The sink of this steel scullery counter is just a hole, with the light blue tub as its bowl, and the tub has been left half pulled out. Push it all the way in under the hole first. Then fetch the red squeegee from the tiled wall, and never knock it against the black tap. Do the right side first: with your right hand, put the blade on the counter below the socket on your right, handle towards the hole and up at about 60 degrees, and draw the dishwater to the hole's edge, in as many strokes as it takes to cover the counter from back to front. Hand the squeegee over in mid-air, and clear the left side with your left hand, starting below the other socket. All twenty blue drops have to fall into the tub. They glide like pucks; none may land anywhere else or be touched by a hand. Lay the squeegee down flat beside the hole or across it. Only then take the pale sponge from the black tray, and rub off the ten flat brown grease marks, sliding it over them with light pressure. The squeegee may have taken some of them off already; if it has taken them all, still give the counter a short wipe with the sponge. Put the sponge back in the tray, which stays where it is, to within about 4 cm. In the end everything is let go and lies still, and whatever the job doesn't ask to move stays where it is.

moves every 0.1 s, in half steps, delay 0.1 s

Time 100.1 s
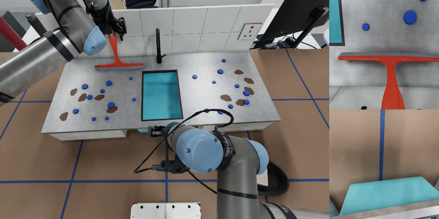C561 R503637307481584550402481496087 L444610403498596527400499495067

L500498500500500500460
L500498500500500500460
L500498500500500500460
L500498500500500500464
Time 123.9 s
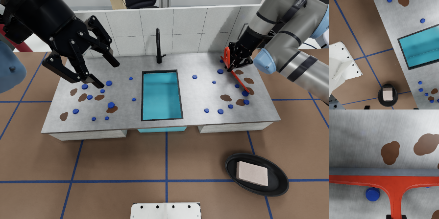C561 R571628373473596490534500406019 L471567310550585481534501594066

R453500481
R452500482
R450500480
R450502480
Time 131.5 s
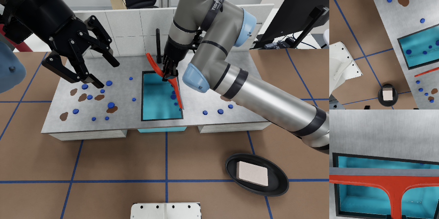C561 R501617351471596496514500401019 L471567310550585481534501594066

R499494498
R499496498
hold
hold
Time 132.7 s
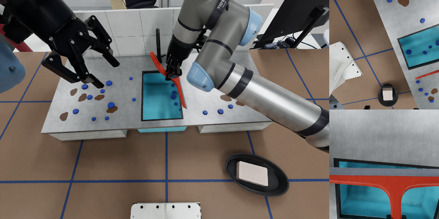C561 R506617352471596496513500401019 L471567310550585481534501594066

R724532512499514498490
R758526499500516500490
R780516481500518500490
R728510480500516500490
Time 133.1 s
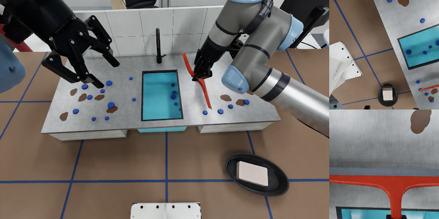C561 R535621354471596498507500400019 L471567310550585481534501594066

R749502464500518500490
R747492448500518500490
R694492455500514500490
R690486446500514500490
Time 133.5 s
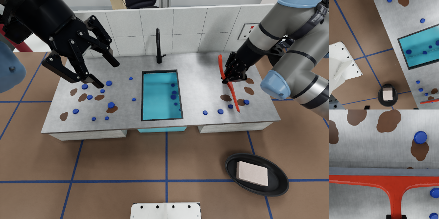C561 R565621351471596500499500400019 L471567310550585481534501594066

R666484445498512501490
R636486451498510501490
R596490464498508501490
R558494475
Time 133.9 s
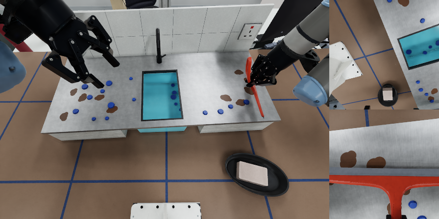C561 R585619345471596501494500400019 L471567310550585481534501594066

R531498486
R516500492
R509502496
R506502498
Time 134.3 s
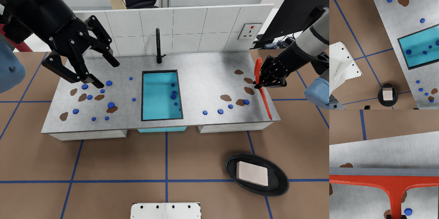C561 R590618342471596502493500400019 L471567310550585481534501594066

R503502498
hold
hold
hold
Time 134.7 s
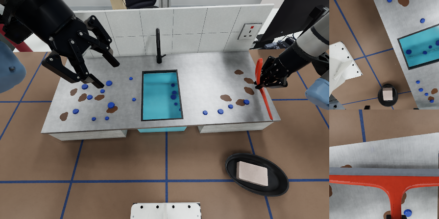C561 R591619342471596502492499400019 L471567310550585481534501594066

hold
R498512501
R498524501
R498536501
R500546500
R500548500
R500542500
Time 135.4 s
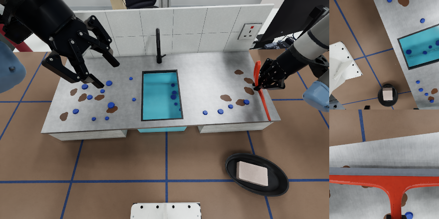C561 R590622342471596502493500400019 L471567310550585481534501594066

R497538499
R497532499
R497526499
R486520500
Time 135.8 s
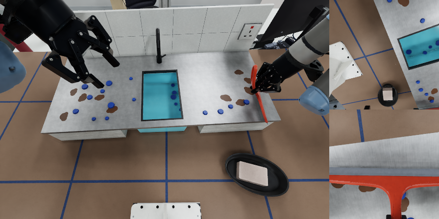C561 R590626342471596502493500400019 L471567310550585481534501594066

R475514502
R463508503
R455504504
R453502505
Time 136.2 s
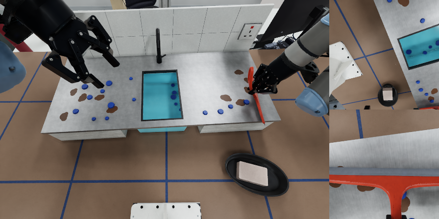C561 R588628342471596502492500400019 L471567310550585481534501594066

R450502505
R450502505
R457502505
R457502505
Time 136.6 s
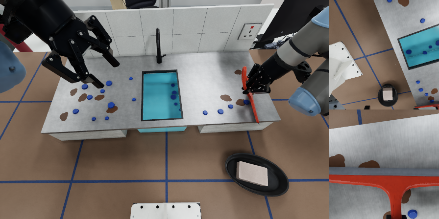C561 R582628343471596502492500400019 L471567310550585481534501594066

R456502506
R453502505
R450502505
R450502505
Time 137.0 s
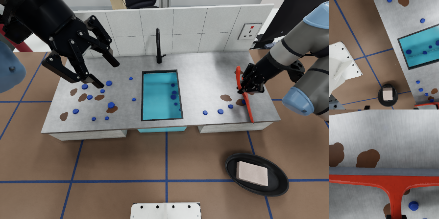C561 R577628344471596502492500400019 L471567310550585481534501594066

R450502505
R450502505
R456502503
R455502504
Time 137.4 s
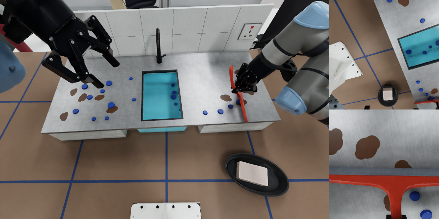C561 R571628344471596502492500400019 L471567310550585481534501594066

R455502504
R453502505
R450502505
R450502505
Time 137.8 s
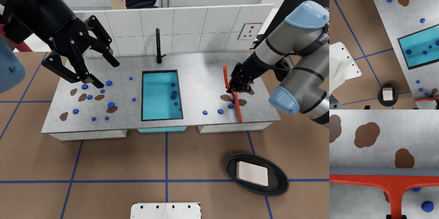C561 R566628345471596502492500400019 L471567310550585481534501594066

R450502505
R450502505
R456502503
R455502504
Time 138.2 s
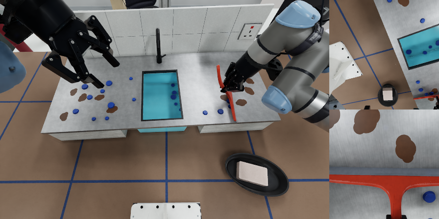C561 R560628345471596502492500400019 L471567310550585481534501594066

R455502504
R453502505
R450502505
R450502505
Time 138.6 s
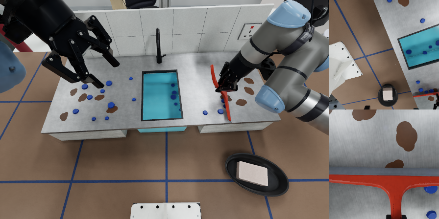C561 R555628346471596502492500400019 L471567310550585481534501594066

R449502503
R449502503
R455502504
R455502504
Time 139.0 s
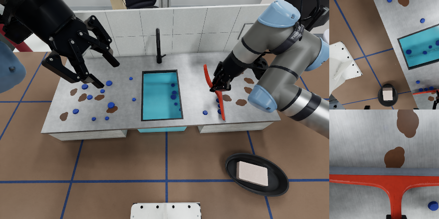C561 R549628346471596502492500400019 L471567310550585481534501594066

R455502504
R452502504
R452502504
R449502503502498499490
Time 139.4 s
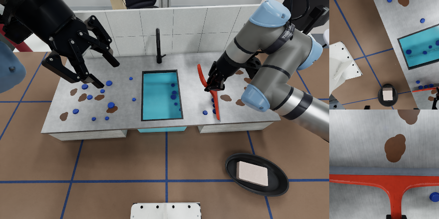C561 R544628347471596502492500400019 L471567310550585481534501594066

R449502503
R449502503
R456500503
R456500503
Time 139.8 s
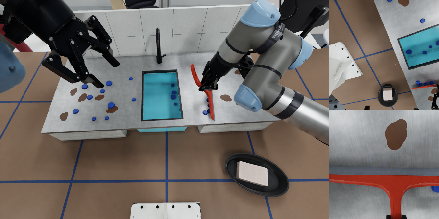C561 R538628347471596502493500400019 L471567310550585481534501594066

R453500503500498500490
R452502504
R451502502500496500490
R449502503
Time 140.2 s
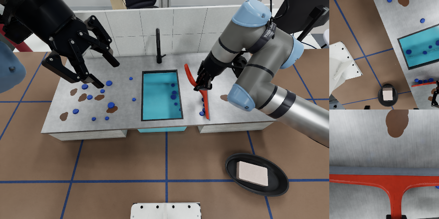C561 R533628348471596502494500400019 L471567310550585481534501594066

R448502502500496500490
R448502502
R455502502500496500490
R455500502
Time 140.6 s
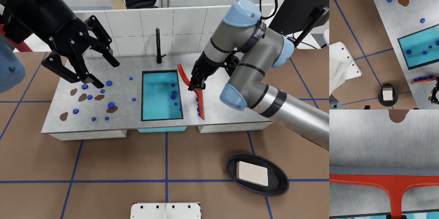C561 R527628348471596502495501400019 L471567310550585481534501594066

R455500502499496498490
R452500501499496498490
R451502502499494498490
R448502502
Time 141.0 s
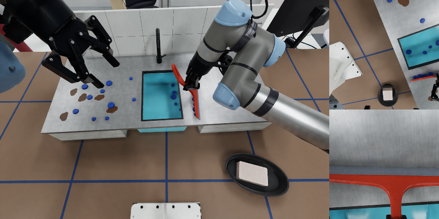C561 R522628348471596501496500400019 L471567310550585481534501594066

R448502502
R448502502500496500490
R455500502
R455500502
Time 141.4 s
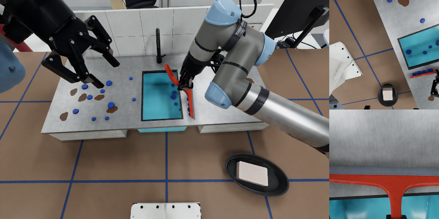C561 R516628349471596501498500400019 L471567310550585481534501594066

R453500503498496501490
R451500502
R449500503
R448500502
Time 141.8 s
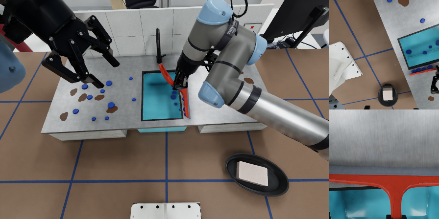C561 R511628349471596500499500400019 L471567310550585481534501594066

R446500503
R446500503500498500490
R453500503
R458500502
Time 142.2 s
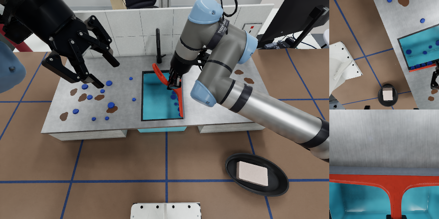C561 R505628349471596500500500400019 L471567310550585481534501594066

R464500500
R474488501
R481476501
R488466501
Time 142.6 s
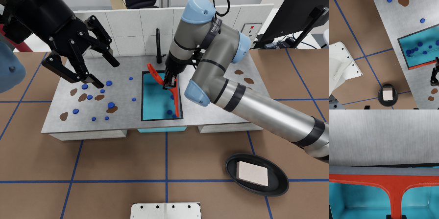C561 R501628350471596500501500400019 L471567310550585481534501594066

R493458500
R496450501
R497448502
R498446501
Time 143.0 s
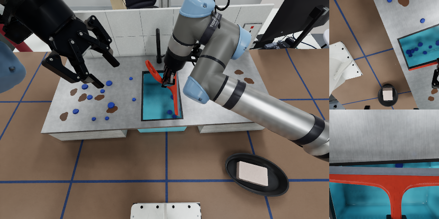C561 R500624349471596499501500400019 L471567310550585481534501594066

R498450501
R498460501
R498472501
R497482502
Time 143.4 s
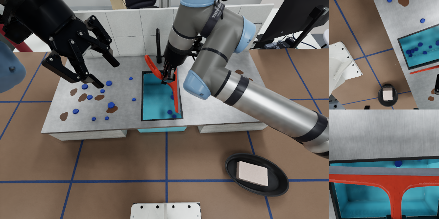C561 R500618349471596499501500400019 L471567310550585481534501594066

R497490502
R497492502
R498496501
hold
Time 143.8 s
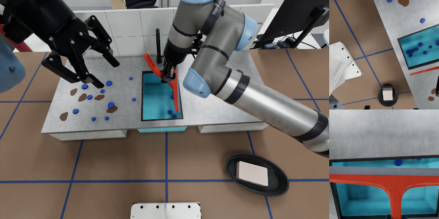C561 R500617350471596499501500400019 L471567310550585481534501594066

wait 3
R494502495503500501490
R478506481507502507490
R453508459516506516490
R426508430522510529490
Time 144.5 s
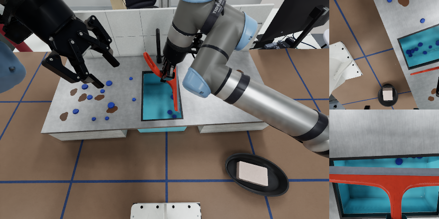C561 R499616349470595501500501400019 L471567310550585481534501594066

R402498402526516542490
R384476376527522557490
R378448353522528572490
R383418338516534584490
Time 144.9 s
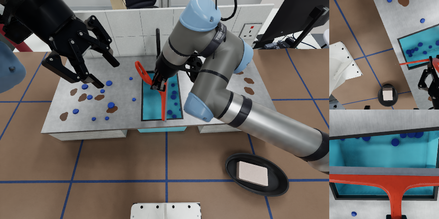C561 R488616339456589513494511401019 L471567310550585481534501594066

R399392334505534589490
R423380340497534589490
R446382360491528579490
R469404393491522562490
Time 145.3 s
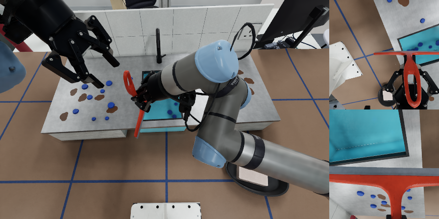C561 R474604320431568525476511404019 L471567310550585481534501594066

R483434429492514542490
R494462458494508523490
R499482477496504512490
R501494487497502507490
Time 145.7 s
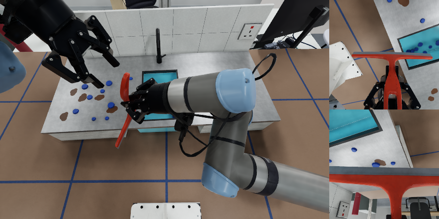C561 R471595310420553528468502405019 L471567310550585481534501594066

R502500492
R501504494
R501504497
R501504497
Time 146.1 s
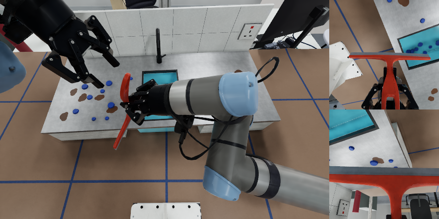C561 R471594309419551528467501406019 L471567310550585481534501594066

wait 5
L509518496
L529556490
L551596480
L556606476499500498500
